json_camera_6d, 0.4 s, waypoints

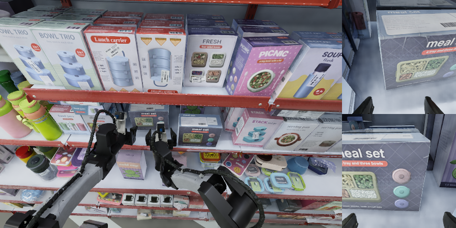R -48 80 754, -8 -65 75, 100 -4 7, 93. L -191 61 741, 21 -42 88, 98 11 -18, 57. Camera 1005, 2 -70 -72
{"right": {"position": [-0.048, 0.080, 0.754], "rotation": [0.017, -0.755, -0.655, 0.997, -0.039, 0.071], "gripper": 0.093}, "left": {"position": [-0.191, 0.061, 0.741], "rotation": [0.020, -0.899, -0.438, 0.978, 0.108, -0.177], "gripper": 0.057}}

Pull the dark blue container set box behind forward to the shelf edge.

{"right": {"position": [-0.041, 0.080, 0.764], "rotation": [0.008, -0.764, -0.645, 0.998, -0.029, 0.046], "gripper": 0.093}, "left": {"position": [-0.193, 0.056, 0.741], "rotation": [0.034, -0.892, -0.451, 0.979, 0.121, -0.165], "gripper": 0.058}}
